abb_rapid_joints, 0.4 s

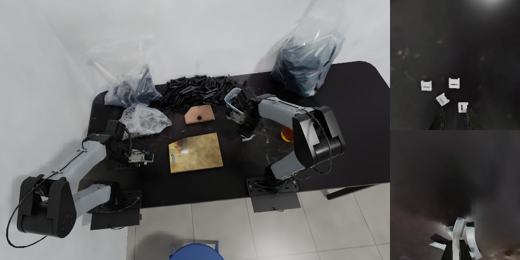R joints 15 85 45 -45 0 -30, 235 -247 30, 8 1 -100, 70 -71 5, 9. L joints -13 63 27 -47 15 83, 147 231 24, 5 -29 -96, -99 11 -8, 25. Camera -173 3 854, 47 -3 -88, -10 -100 -2
T_ROB_R: MoveAbsJ [15.3,85.0,45.1,-45.3,0.2,-29.5], vmax, fine, tool0;
T_ROB_R: g_MoveTo 8.6;
T_ROB_L: MoveAbsJ [-12.7,63.5,27.1,-47.4,15.5,83.2], vmax, fine, tool0;
T_ROB_L: g_MoveTo 25.0;

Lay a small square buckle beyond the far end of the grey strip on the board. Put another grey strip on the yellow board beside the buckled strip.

T_ROB_R: MoveAbsJ [34.9,85.1,51.9,-51.7,2.3,0.9], vmax, fine, tool0;
T_ROB_R: g_MoveTo 0.0;
